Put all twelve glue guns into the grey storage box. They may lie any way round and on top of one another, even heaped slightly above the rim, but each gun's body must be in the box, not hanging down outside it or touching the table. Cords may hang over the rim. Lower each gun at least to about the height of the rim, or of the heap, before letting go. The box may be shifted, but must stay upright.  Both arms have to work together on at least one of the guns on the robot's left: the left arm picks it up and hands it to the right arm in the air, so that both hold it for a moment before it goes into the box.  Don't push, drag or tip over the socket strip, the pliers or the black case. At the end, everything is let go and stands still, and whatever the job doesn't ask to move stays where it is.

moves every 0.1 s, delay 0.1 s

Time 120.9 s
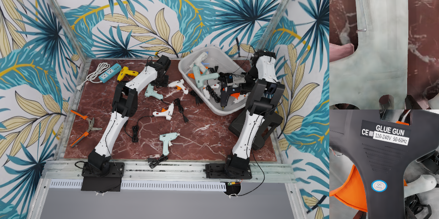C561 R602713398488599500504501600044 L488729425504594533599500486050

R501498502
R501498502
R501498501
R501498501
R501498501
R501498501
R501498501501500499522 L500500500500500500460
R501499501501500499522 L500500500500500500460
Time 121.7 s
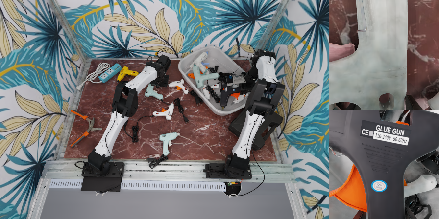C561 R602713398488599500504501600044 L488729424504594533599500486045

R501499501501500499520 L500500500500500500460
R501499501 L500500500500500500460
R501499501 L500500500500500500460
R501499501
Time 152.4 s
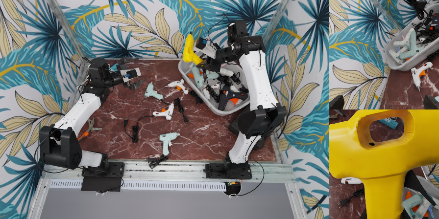C561 R533648390434567534527479594033 L469654389580521557532565431091

R532545492476515481490 L466504492466475492500
R524542491479512485490 L465505485467474492500
R521538494481510487490 L463505481468473492500
R519536495483509488490 L462505474470472493500
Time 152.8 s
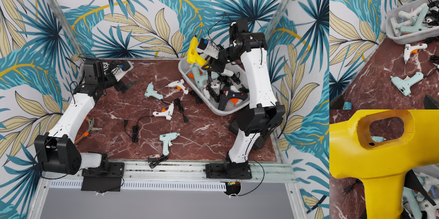C561 R538651390442575533533484593033 L455662389559544567557536426091

R518535496483509489490 L462505469471471493500
R517531496485508490490 L463505461472470494500
R514524495489506491490 L463504457472469494500
R511514494493504493490 L464502450474468495500
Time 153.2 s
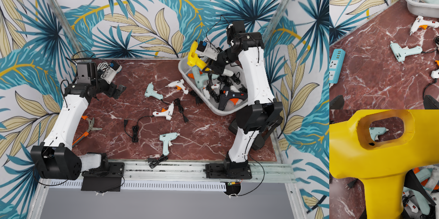C561 R540657390448581528536492593033 L439669381535568565581513443091

R507506495497502496490 L465501447475468496500
R504503496 L475498452481474497500
R502502498 L484495461487480497500
L496492477495489496500
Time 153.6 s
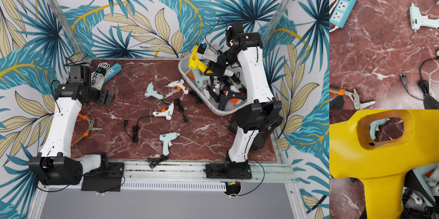C561 R542660389452584525539495592033 L425673366512585551596503472091

R500497500 L503488491501495495500
R499495500 L508485501505500494500
R499495500 L511483506507502494500
R499495500 L512482508508503494500
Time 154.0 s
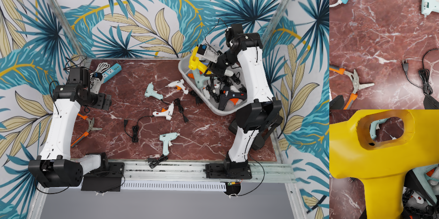C561 R542661388453585524539496592033 L422675360506590543598502481091

R499495500 L512481509509503494500
R499495500 L512484508508503494500
R499495500 L511488507507504495500
R499496500 L509492505505503496500
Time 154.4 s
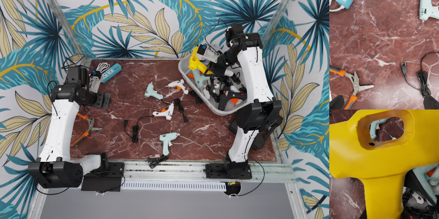C561 R542661388453585524539495592033 L423672361508588547598501481091

R499497500 L506496504503502498500
R499498501 L503498502
hold
hold
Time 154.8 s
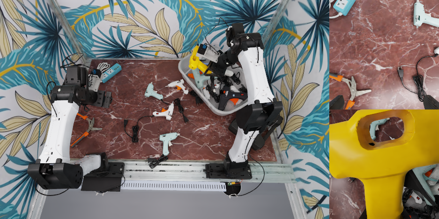C561 R542660388453584525539494592033 L424671362511586550598499480091

hold
hold
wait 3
R511503505502498495490
R523505510506496491490
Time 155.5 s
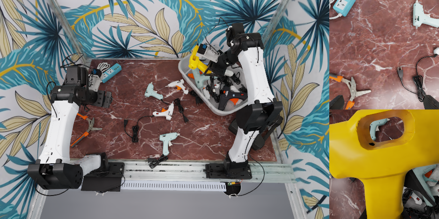C561 R542660388452584526538494592033 L425670362511586550598499479091

R545509518510492482490
R563516523512489474490
R578518524512485467490
R585522521510482463490
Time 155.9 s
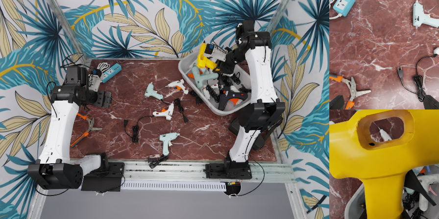C561 R555659393462586534531477592033 L425670362511586550598499479091

R589522515505480461490
R590522509502479460490
R585531503493477463490
R580543497485476465490
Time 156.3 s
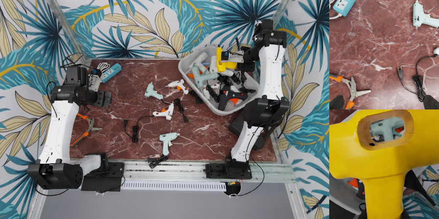C561 R582663398486591538505462592033 L425670362511586550598499479091

R552565495476478477490
R527583491469482488490
R500585487470486494490
R483582484475488497490
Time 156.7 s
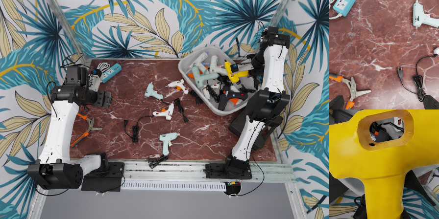C561 R599680399499598521482479596033 L425670362511586550598499479091

R473570485482490497490
R471559490488491497490
R481544494493494496490
R491535492495498496490
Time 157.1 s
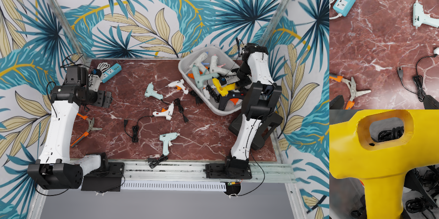C561 R589703396495600504470495595033 L425670362511586550598499479091

R496528493497500496490
R498525491497501495490
R498515491496501495522
R500506491496501496522
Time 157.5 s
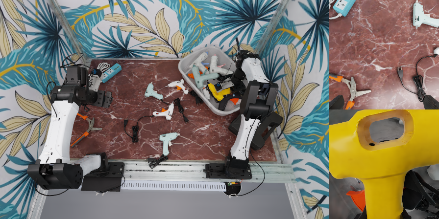C561 R586712396495600503469496595034 L425670362511586550598499479091

R502501491496501496520
R503501489496501496500
R503501489496501496500
R503501489495501496500
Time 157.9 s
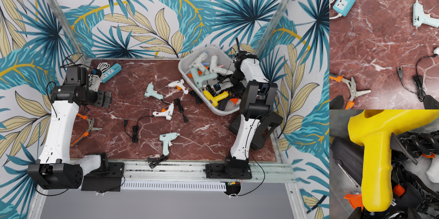C561 R586713396495600504469495595054 L425670362511586550598499479091

R503488489497501496500
R502476490499500496500
R500453493503500497500
R500435497506500498500
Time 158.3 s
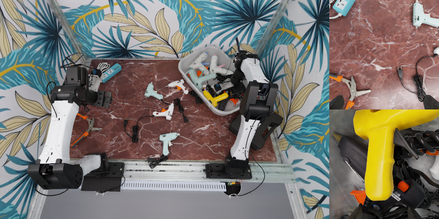C561 R586710395498600503469496595054 L425670362511586550598499479091

R488432507509499500500
R475438512509498502500
R451468520506496507500
R434494528504495511500
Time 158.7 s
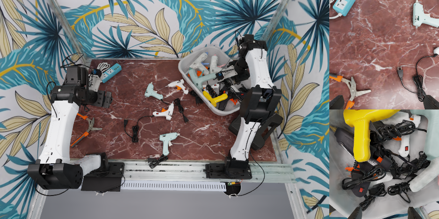C561 R583686401499598521468480593054 L425670362511586550598499479091

R423521532500494514500
R419536534498495515500
R417536532499495515500
R415528532502495516500
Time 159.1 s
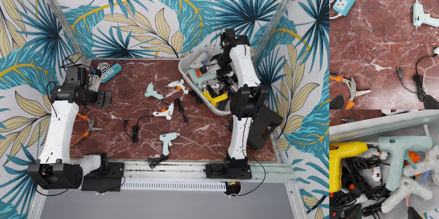C561 R559687409487596523462473589054 L425670362511586550598499479091

R413527528503495516500
R413530524502495516500
R416539516499495515500
R418544513497495515500
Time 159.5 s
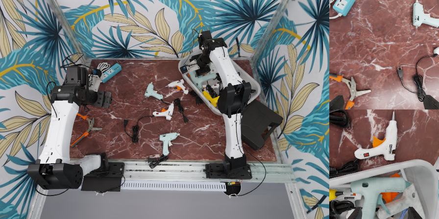C561 R532693416473593525460465585054 L425670362511586550598499479091

R435540509497497512500
R449532508497498510500
R471520507498500507500
R485513508499501505500
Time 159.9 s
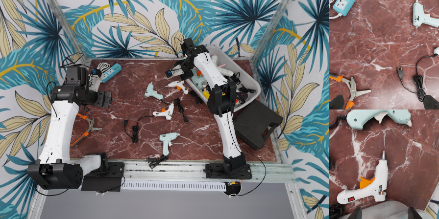C561 R512703417463591521459464584054 L425670362511586550598499479091

R493511506499501504500
R495511505499500503500
R495512505
R496513503
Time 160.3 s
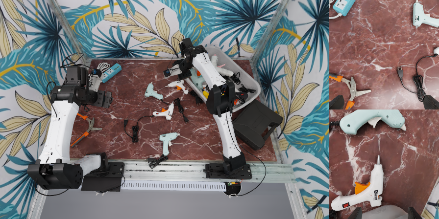C561 R510703418461589522460462584054 L425670362511586550598499479091

R497513503
R498511503
R500507502
R500502501
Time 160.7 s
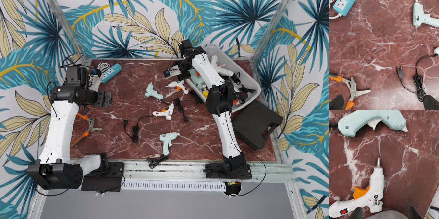C561 R509706418460589520460463584054 L425670362511586550598499479091

R500497501
R500495501
R501496501
R501496500
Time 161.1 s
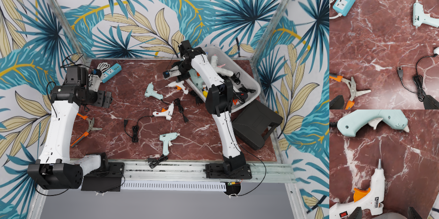C561 R509707418459589520460464584054 L425670362511586550598499479091

R500496500
R500496500
R501497500
R501498499
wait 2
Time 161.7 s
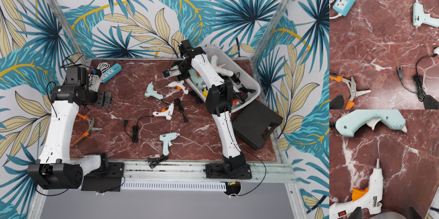C561 R509706419459589520460463584054 L425670362511586550598499479091

R500512501500503496500
R500525504501506492500
R500541507502510487500
R497552508504511484500
R494552509504509487500
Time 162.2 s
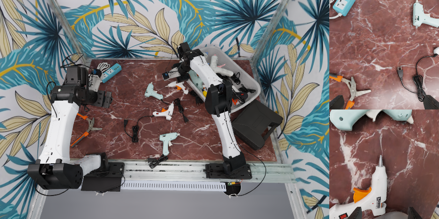C561 R510712419466591522463465586054 L425670362511586550598499479091

R495551511503507490500
R498547512502505493500
R500543511502504495500
R500531507501502497500
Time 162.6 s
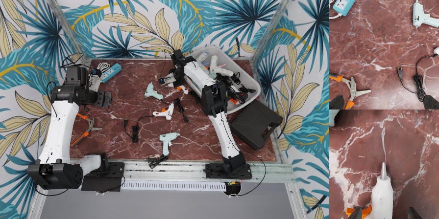C561 R508724421475593526465466587054 L425670362511586550598499479091

R499522504
R499516502
R500514501
R500514500
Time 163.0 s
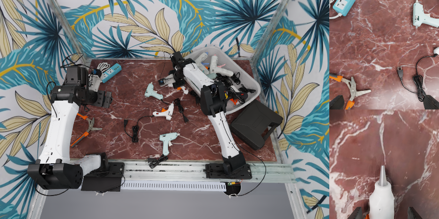C561 R508727423475593527466465587054 L425670362511586550598499479091

R501514500
R501513499
R500509499
R500506498
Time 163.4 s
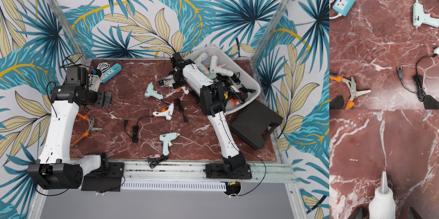C561 R508729423476593528466465587054 L425670362511586550598499479091

R500506498
R500506498
R500506498
R500506498
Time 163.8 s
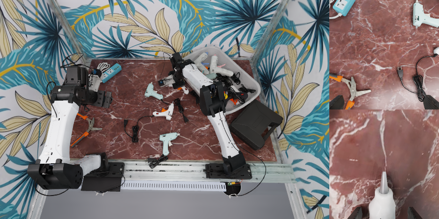C561 R508729423477593528466465587054 L425670362511586550598499479091

R500506498
R500506498
R500506498
R500506498
R500506498
R500506498499500499460
R500506498499500499460
R500503498499500500465
R503502499499499499472
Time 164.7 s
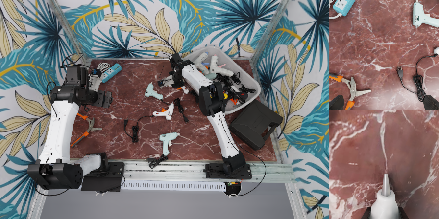C561 R507730423477593528466465588030 L425670362511586550598499479091

R503502499499499499472
R502502499499499499472
R501492498
R500482497
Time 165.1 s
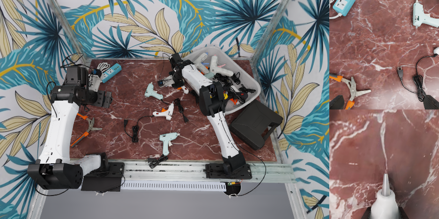C561 R507730423477593528466466587030 L425670362511586550598499479091

R490475491
R480467485
R471459481502500501490
R465452480504500503490
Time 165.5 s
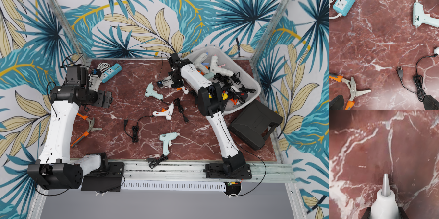C561 R505729420480595524464469588030 L425670362511586550598499479091

R473434483507502505490
R484411490510503507490
R501385500515504511490
R513366508519505513490
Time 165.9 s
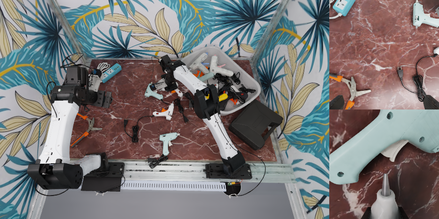C561 R497724412480595522461472588030 L425670362511586550598499479091

R528363511521505514490
R540373512521506513490
R549387510519505511490
R551399505517504509490
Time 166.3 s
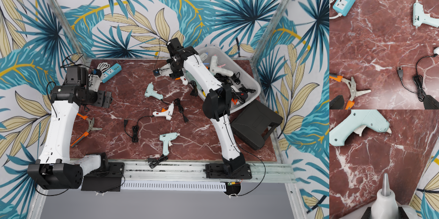C561 R505692416473588539470454583030 L425670362511586550598499479091

R538418499515502507490
R527429495513500506490
R512443493511499506490
R503453492509498506490
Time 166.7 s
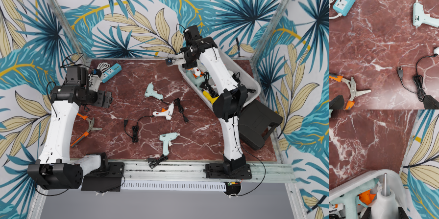C561 R519677419473584547475446581030 L425670362511586550598499479091

R500458494509498506490
R500459494509499506490
R501458495509499506490
R501457496510499506490
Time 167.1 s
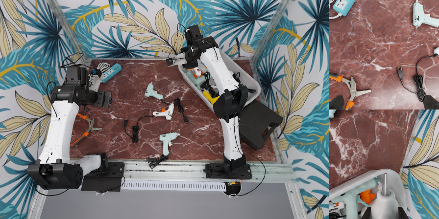C561 R519677418473584547474447581030 L425670362511586550598499479091

R500457497510499506490
R499466498508500504490
R499480500505500503490
R499495503
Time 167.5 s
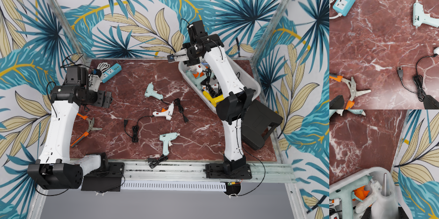C561 R519666417469579553476440576030 L425670362511586550598499479091

R500503503
R500504502
R500504502
R499504501
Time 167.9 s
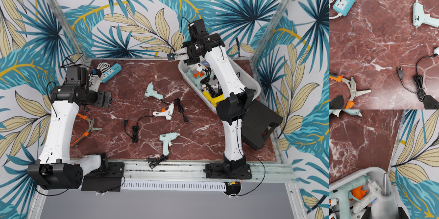C561 R519665417468578554476438575030 L425670362511586550598499479091

R499504501
R500504501
R500504501
R500504501
R500504501
R500504501
R511505505497506501490
R522506509495512503490
R542508514492523507490
R559510515489532511490
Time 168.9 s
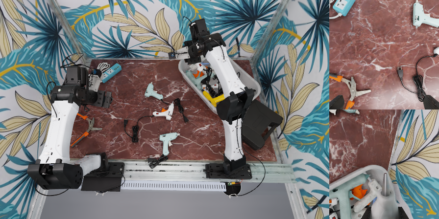C561 R522665419469578555482439577029 L425670362511586550598499479091

R570511513487539513490
R574514510485543515490
R573515504485544516490
R572515501486545517490
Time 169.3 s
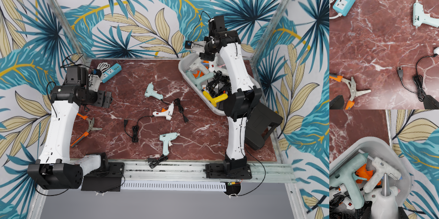C561 R545667425481580557521446582029 L425670362511586550598499479091

R571517498487545517490
R571520496487546517490
R560541495484540514490
R550562495481533512490
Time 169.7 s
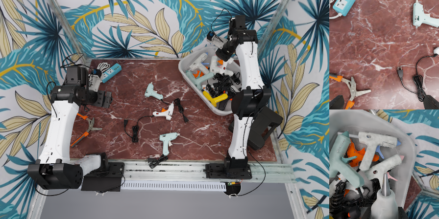C561 R569669426493582556563460567029 L425670362511586550598499479091

R533578503482521508490
R520581512486512504490
R514572522493505502490
R514562527498503501490
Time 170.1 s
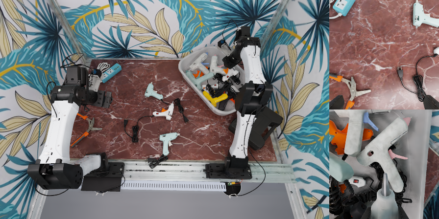C561 R581692427497591542579476556029 L425670362511586550598499479091

R513547524
R512538519
R508531512
R504528509
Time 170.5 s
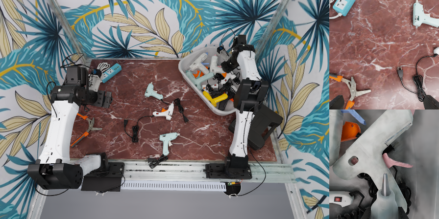C561 R586706434498591542581477554029 L425670362511586550598499479091

R501522504499499501522
R499517501498499501522
R499512499498499500519
R499512497
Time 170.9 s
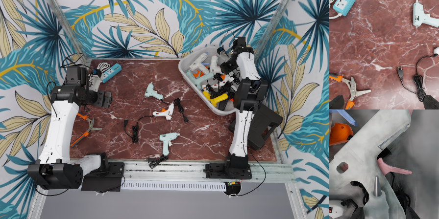C561 R586710437498590544581476553050 L425670362511586550598499479091

R499513495497499500500
R499513495496499500500
R499498493498499500500
R499479492500499500500
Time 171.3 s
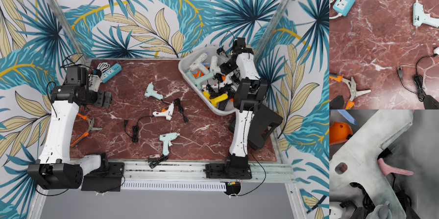C561 R586711437498590544581476554050 L425670362511586550598499479091

R497454490503500500500
R495431488506500500500
R475418485508502502500
R457414480508504504500
